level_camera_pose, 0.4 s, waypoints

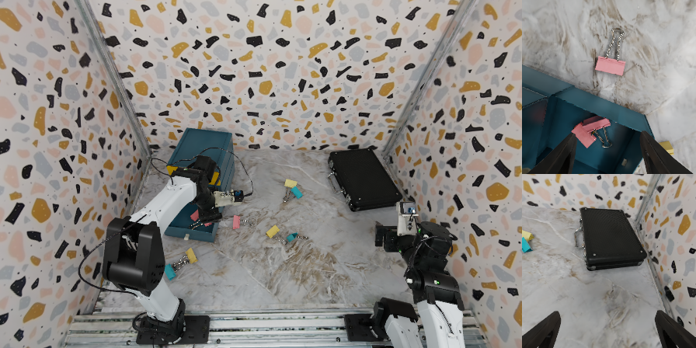R 417 664 385, 13 46 88, 98 -16 -5, 89. L -134 751 476, 19 96 20, 21 15 -97, 60. Camera 874, 2 75 66, 100 -3 0
R604666346513546588598484495089 L467688369519596520521515403060

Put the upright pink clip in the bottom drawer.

R604666346512546588599484495089 L491697377514599503501502400042
